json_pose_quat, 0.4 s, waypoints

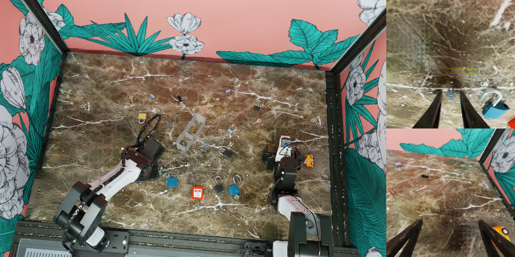R 375 -326 61, 85 -12 -52, -8 -99 11, 97. L 242 166 13, 0 -1 -100, 26 -96 1, 31. Camera 61 -17 1226, 30 2 -95, 8 -100 0
{"right": {"position": [0.375, -0.326, 0.061], "rotation": [0.066, 0.872, -0.009, 0.485], "gripper": 0.097}, "left": {"position": [0.242, 0.166, 0.013], "rotation": [0.003, 0.991, 0.132, 0.000], "gripper": 0.031}}

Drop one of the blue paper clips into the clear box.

{"right": {"position": [0.375, -0.326, 0.062], "rotation": [0.066, 0.871, -0.009, 0.486]}, "left": {"position": [0.241, 0.167, 0.009], "rotation": [-0.002, 0.992, 0.128, -0.004], "gripper": 0.003}}
